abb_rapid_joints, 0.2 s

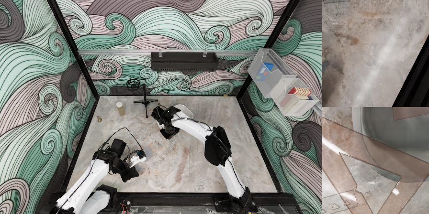R joints 46 132 119 -76 12 10, 338 -3 91, 18 -12 -98, 57 -79 20, 32. L joints -15 54 31 -60 32 35, 114 182 80, -4 -53 -85, -78 -51 36, 0. Camera -121 54 884, 65 1 -76, 1 -100 0
T_ROB_R: MoveAbsJ [45.8,131.5,119.1,-75.7,12.1,10.0], vmax, fine, tool0;
T_ROB_R: g_MoveTo 31.6;
T_ROB_L: MoveAbsJ [-15.0,54.3,31.5,-60.2,31.8,35.0], vmax, fine, tool0;
T_ROB_L: g_MoveTo 0.0;

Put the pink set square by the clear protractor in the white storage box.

T_ROB_R: MoveAbsJ [41.6,128.6,120.1,-71.2,13.6,-1.8], vmax, fine, tool0;
T_ROB_R: g_MoveTo 29.2;
T_ROB_L: MoveAbsJ [-19.4,49.8,30.7,-60.2,28.7,36.2], vmax, fine, tool0;
